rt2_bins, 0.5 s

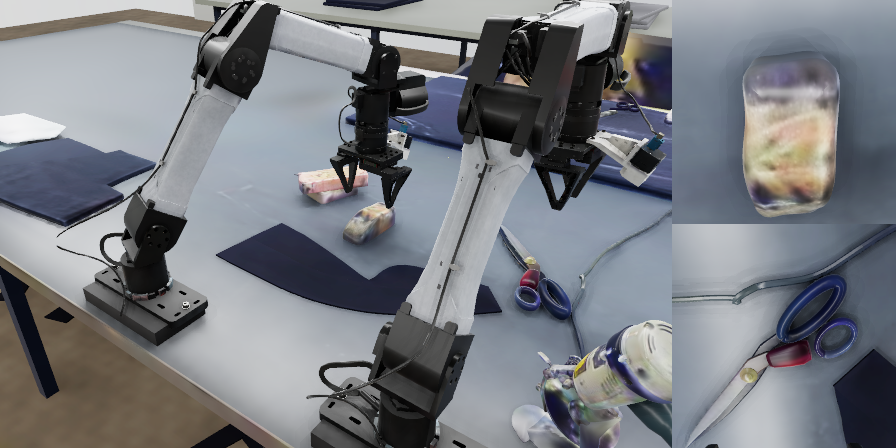R 406 -257 171, -2 -8 -100, -99 12 1, 56. L 384 76 83, -2 1 -100, -8 -100 0, 94. Camera -377 -412 535, 70 52 -50, 59 -80 0

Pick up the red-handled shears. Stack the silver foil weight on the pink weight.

0 139 130 114 138 132 90 107 127 128 127 127 129 128 1
